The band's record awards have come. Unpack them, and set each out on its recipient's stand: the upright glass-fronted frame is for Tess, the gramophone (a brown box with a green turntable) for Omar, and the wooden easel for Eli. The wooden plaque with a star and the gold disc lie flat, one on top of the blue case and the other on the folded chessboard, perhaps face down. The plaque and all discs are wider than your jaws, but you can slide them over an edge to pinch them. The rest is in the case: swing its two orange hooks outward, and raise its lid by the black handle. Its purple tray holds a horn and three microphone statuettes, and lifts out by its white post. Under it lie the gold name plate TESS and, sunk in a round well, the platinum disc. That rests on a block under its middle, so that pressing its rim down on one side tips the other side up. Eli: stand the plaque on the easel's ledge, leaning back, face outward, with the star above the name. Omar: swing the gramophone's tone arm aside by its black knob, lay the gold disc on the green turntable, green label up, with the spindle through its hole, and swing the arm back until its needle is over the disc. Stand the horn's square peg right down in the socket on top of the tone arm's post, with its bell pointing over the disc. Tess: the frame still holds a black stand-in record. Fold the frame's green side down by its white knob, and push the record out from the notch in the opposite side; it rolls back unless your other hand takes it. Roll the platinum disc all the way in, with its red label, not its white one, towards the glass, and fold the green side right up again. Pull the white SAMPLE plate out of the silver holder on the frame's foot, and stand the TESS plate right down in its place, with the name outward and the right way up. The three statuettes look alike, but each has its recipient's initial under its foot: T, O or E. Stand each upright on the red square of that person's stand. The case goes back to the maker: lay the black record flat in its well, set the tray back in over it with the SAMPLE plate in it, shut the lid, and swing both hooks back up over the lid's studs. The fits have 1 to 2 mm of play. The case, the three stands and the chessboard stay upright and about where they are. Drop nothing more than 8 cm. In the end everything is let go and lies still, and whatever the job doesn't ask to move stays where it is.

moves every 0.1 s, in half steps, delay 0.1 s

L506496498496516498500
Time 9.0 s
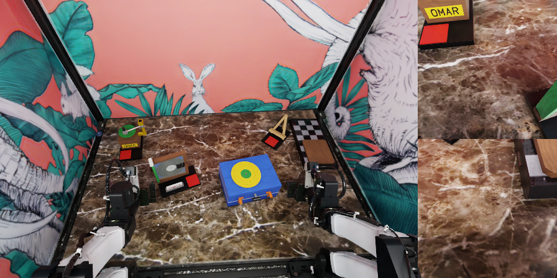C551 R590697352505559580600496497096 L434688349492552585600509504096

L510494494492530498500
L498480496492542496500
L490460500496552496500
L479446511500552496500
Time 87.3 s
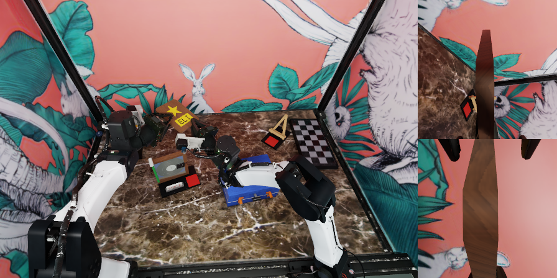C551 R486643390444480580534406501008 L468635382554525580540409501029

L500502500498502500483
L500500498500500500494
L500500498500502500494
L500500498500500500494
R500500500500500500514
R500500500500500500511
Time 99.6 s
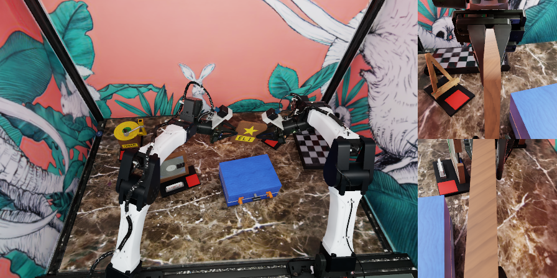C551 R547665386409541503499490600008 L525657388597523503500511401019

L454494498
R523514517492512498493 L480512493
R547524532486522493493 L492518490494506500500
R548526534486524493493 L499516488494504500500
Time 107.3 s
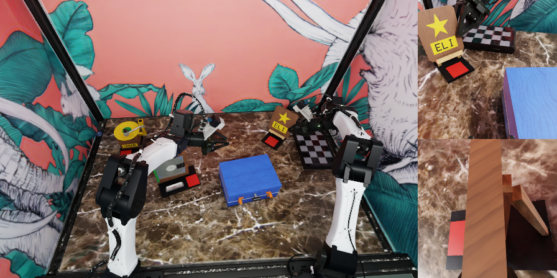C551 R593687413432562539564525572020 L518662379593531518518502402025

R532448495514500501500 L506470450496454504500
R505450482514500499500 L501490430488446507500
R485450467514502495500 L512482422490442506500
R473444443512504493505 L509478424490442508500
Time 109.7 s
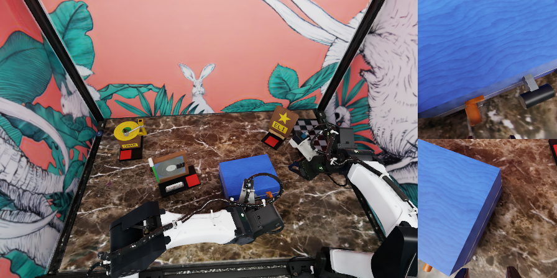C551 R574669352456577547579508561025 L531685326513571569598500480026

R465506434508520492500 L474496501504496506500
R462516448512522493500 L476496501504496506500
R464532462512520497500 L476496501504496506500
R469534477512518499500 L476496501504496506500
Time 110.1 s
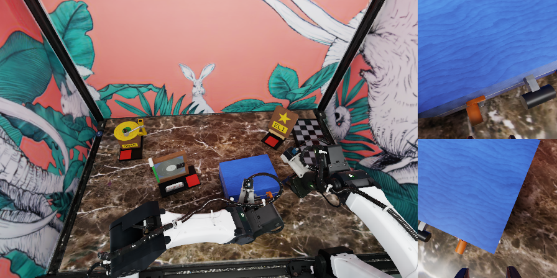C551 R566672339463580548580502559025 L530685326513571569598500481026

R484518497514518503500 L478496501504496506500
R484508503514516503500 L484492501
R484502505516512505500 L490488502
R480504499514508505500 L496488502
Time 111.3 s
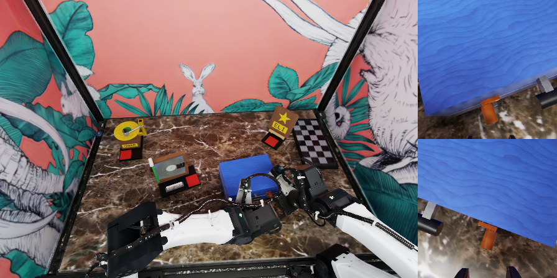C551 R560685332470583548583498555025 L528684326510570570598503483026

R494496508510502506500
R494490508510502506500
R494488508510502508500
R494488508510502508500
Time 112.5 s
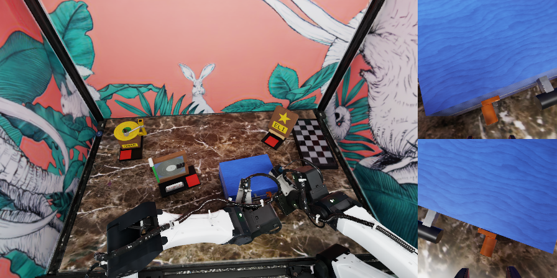C551 R559685333469580552584498554025 L527684326510570570598503483026

R494512508 L504514506
R489520516502500500500 L505522514500502498500
R489522518 L507526516
R489522516 L505532512
R491516514 L506534506
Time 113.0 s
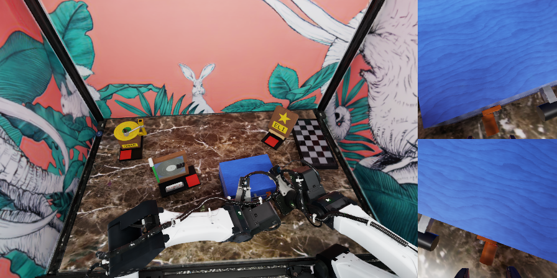C551 R558687334468580552584498554025 L528685329510570571599502484026

R491516512 L504534504
R494520510 L504532506
R494520510 L502530506
R494518506498498498500 L502528504498502504500
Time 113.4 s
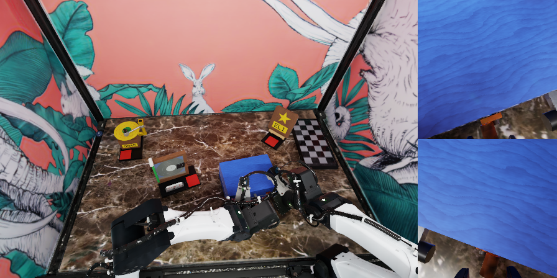C551 R557690335468579552584498554025 L528688330510569571599502484026

R496516504 L502524502
R498510502 L502520498
R498508500 L502514498
R498506500 L502510498
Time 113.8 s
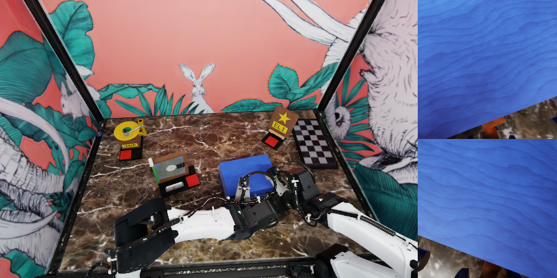C551 R557692336468579552584498554025 L528690331509570571599503484026

R500506500 L502510498
R500506500 L502510498
R500506498 L502510498
R500506498 L500510498
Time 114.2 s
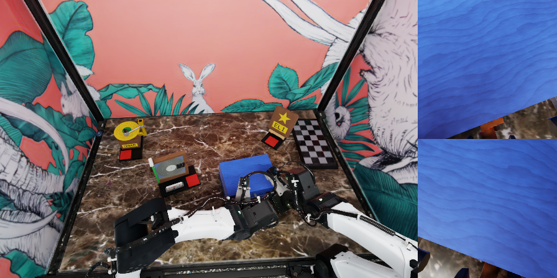C551 R557692336468579552584498554025 L528690331510570571599503484026

L498510498
L498506498
hold
hold
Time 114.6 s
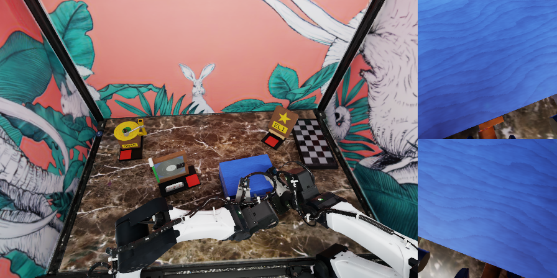C551 R557692336468580551584498555025 L528691331510570570598503483026

hold
hold
R500500500500500500485 L500500500500500500484
R500500500500500500485 L500500500500500500484
R500500500500500500491 L500500500500500500491
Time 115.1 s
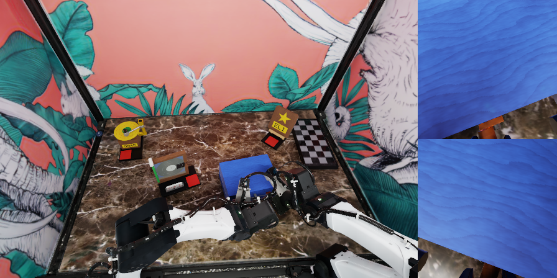C551 R557692336469580552584498554017 L528691331510570570598503483017

R498500500498498500495
R498500500498498500495
R498500500498498500495
R508498504500496502505 L494492500502500494506
R518496507504494504500 L486482497502500490500
R528506511504492504500 L474494495502500490500
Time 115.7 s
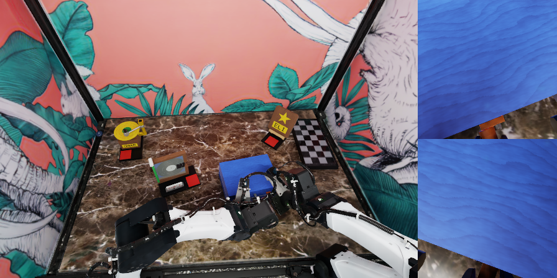C551 R558692336469580552584498554016 L528691331511570571599502483015

R537516516506494500500 L466502494502500492500
R531528515506494498500 L466524494500500498500
R523534513506496500500 L470542495498500502500
R512528507504496502500 L482538497498500504500
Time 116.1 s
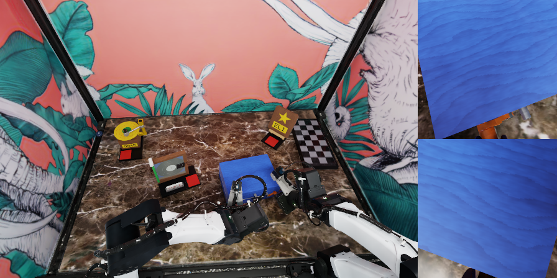C551 R564696337470580551584497554016 L522694329511569571599501484015

R504520500500496504500 L492530498
R500508498 L498514500
R498504498500498500500 L500504500
R498502498502498500514 L500500500500502502514
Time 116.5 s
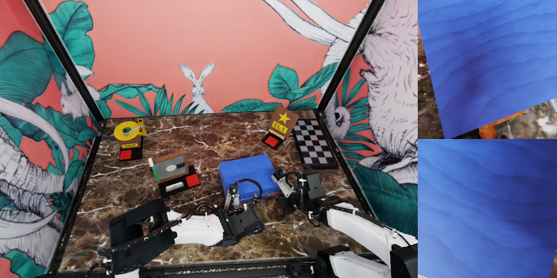C551 R565700338469580551584498554016 L520699329510570571599502484015

R498502498502498500511 L500500500500502502512
R500500500502500500506 L500500500500500502507
hold
hold
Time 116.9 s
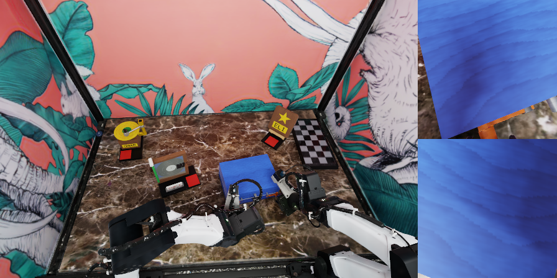C551 R565700337469580551584498554026 L520699329510570571599503483027

hold
R509476482496500500500 L497466484
R518454465492498500500 L495436468
R515440473498498500500 L509422468504500492500
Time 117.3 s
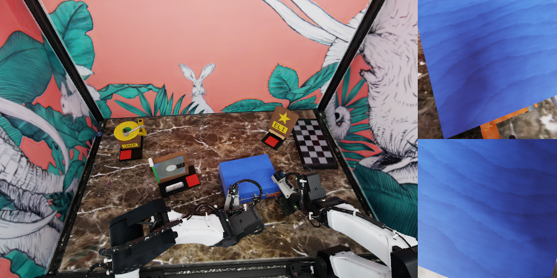C551 R566699336469580551584498554026 L519699328508571570598505483027

R508436492504498502500 L525412475509500480500
R500470494 L521426489510502464500
R500498492494500500500 L508444494510504454500
R499490476492512500500 L492454492510510446500
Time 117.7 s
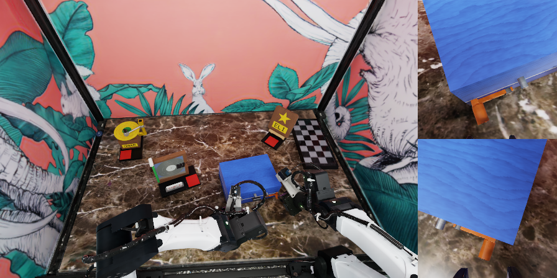C551 R567692335469579553584496555026 L521691324515570570598498481027

R498476462492524498500 L491456488509516438500
R490460450496534498520 L492450498509520434500
R488450447500540500520 L496444504511522430500
R480444457504544504511 L495446518511526432500
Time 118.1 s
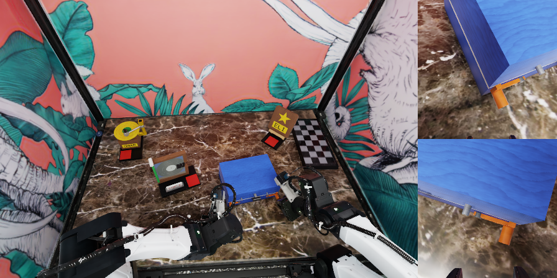C551 R563689329471579553585496552040 L513691322533563570594477476027

R475442469506546506500 L491452528513530435500
R462448488508546508500 L486460539513528443500
R456452508510546510500 L490462544514526449500
R473464519510540508500 L511452529514524459500
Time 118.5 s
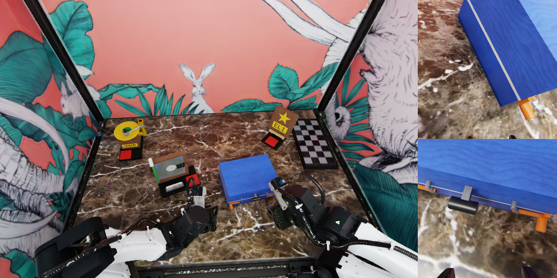C551 R553682322472577558589498545046 L503693328550554568586457472027

R471472531508538508500 L509456532514522463500
R462472538510534510500 L500462536514520465500
R462464538513528513500 L495472532511516470500
R460468538513524513500 L495476526511514474500
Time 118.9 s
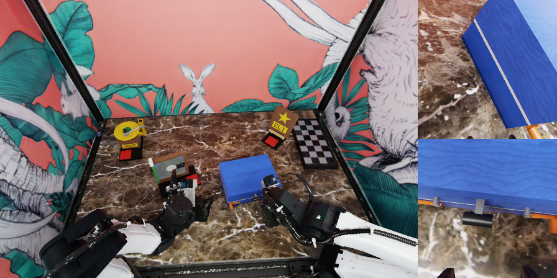C551 R547683323481578559594497534046 L499693335558546567578446470027

R470470537514522511500 L503468520511516474500
R472472535512520509500 L501468520511512478500
R485480527508516506500 L503470512511510482500
R497488520506514504500 L514468501513512487500
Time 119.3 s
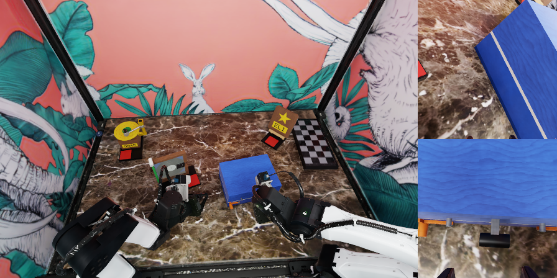C551 R543682326483577562596499528046 L496694339562542566574440469027

R503494516506512502500 L516470495510510490500
R505498512504510500500 L512472497510508492500
R510502510504510498500 L510474498510506492500
R514508509502510496500 L510474498510506492500
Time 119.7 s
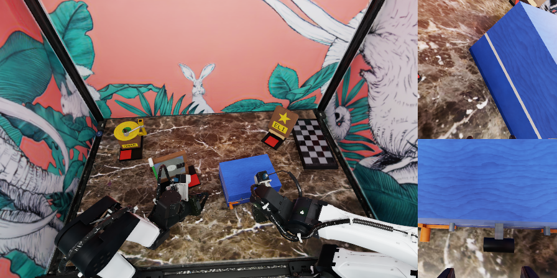C551 R542683327483576562596500527046 L496693339565540565572439467027

R516512509500508496500 L508478498508504494500
R516512507500508494500 L506484500506502496500
R514506507502508496500 L504488500
R510502506502508496500 L502492500
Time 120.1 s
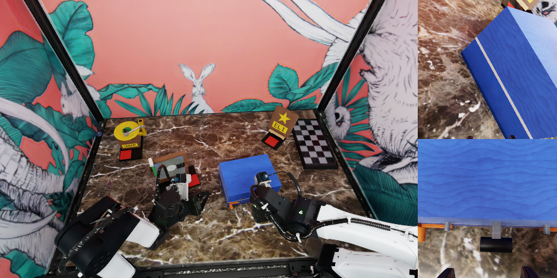C551 R542684327484577562597499526046 L497691339567537565570438464027

R510500506502506498500 L502494498
R510500506502506498500
R510500506502506498500
R510500506502506498500
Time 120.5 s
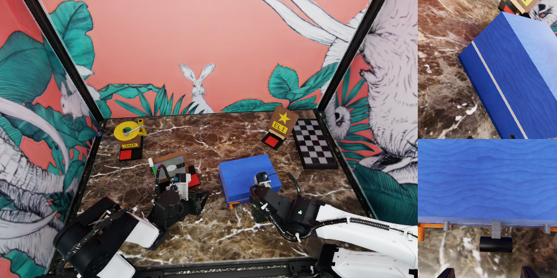C551 R542685327484577562597499526046 L497690339567535565569438463027

R510500506502506498500
R508500504
R506500502
hold
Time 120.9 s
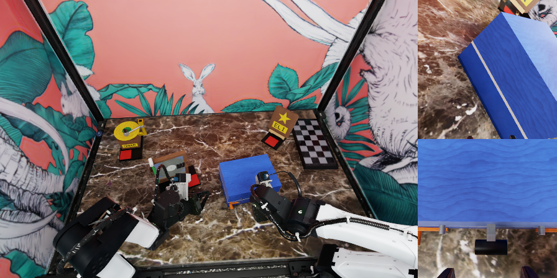C551 R543684328486577563597499524046 L497690339567535565569438463027

hold
hold
hold
R496510510500498500500
R491518518
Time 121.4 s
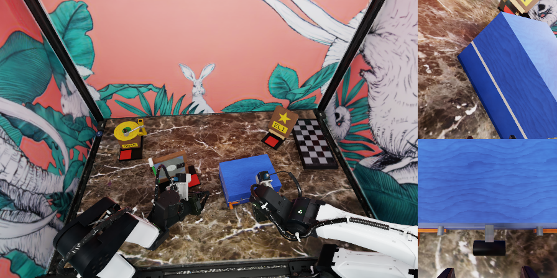C551 R544684328487577563597498523046 L497690339567535565569438463027

R487520519502496502500
R483516517504494504500
R481510515504492504500
R481508513502492504500
